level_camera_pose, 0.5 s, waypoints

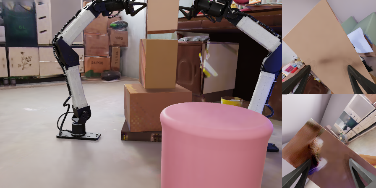R 178 -208 1149, -85 -33 41, 6 71 70, 94. L 7 -205 1159, 98 -19 -11, 5 67 -74, 90. Camera 439, 0 20 98, 100 -2 0
R545448537415467541506571570094 L502449540598481489505567426090

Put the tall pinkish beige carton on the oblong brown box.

R533459547406471519492571570093 L503454553598483493506566425090
